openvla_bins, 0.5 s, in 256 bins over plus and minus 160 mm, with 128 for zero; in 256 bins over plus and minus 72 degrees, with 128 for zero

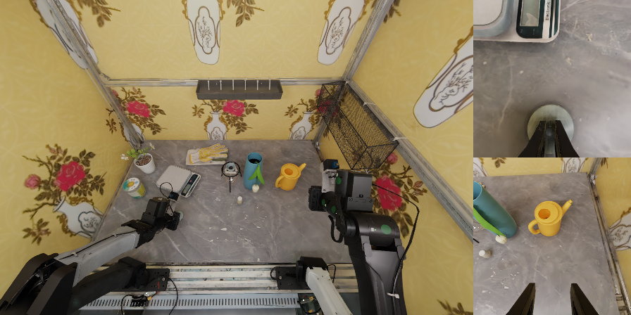R 266 114 563, 6 -8 99, 100 5 -5, 34. L -279 268 793, 17 11 98, 95 23 -19, 8. Camera 800, -1 -64 -77

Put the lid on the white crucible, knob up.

128 128 128 128 128 128 97 126 121 105 122 126 129 0
